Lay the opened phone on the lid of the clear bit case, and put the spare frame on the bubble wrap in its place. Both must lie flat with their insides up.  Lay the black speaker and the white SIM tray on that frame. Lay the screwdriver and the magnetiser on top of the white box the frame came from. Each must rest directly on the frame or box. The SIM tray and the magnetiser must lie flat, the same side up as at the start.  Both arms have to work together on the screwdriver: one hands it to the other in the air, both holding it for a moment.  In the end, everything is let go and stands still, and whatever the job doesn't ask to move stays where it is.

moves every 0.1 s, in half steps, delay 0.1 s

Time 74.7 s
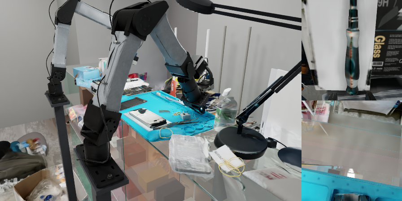C520 R553589460543582538566501425019 L460571544499600498553499415033

R497514497
R497514497
R497514497
R496514496
R496512496
R496512496
R496512496
R496512496
R496512496
R496512496
R496512496
R493514496
R492514491496500504500
R490516490496500504500
R489516488496500504500
R489516488496500504500
R489516488496500504500
R489516488496500504500
R489516488496500504500
R489516488496500504500
R489516488496500504500
R489516488496500504500
R489516488496500504500
R489516488496500504500
R489516488496500504500
R489516488496500504500
R489516488496500504500
R489516488496500504500
R489516488496500504495
R489516488496500504495
R489518488496500504494
R489518488494500506494
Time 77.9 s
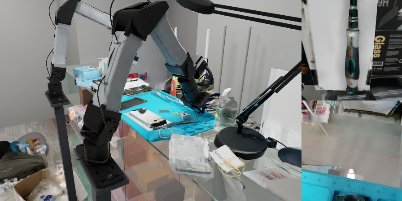C520 R553589460543582538566501425014 L460571544499600498553499415033

R490516487496500504495
R490516487496500504500
R490516487496500504500
R490516487496500504500
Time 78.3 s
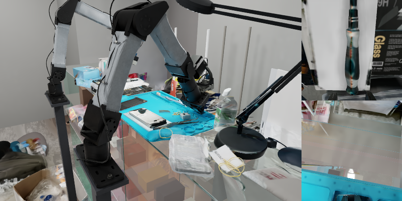C520 R553589460543582538566501425008 L460571544499600498553499415033

R492516488496500504500
R492514488
R493514490
R493514490
R493514490
R493514490
R493514490
R493514490
R493514490
R493514490
R493514490
R493514490
R493514490
R493514490
R496514496499500501515
R500512500500500500515
R499514499499500501508
R497516497
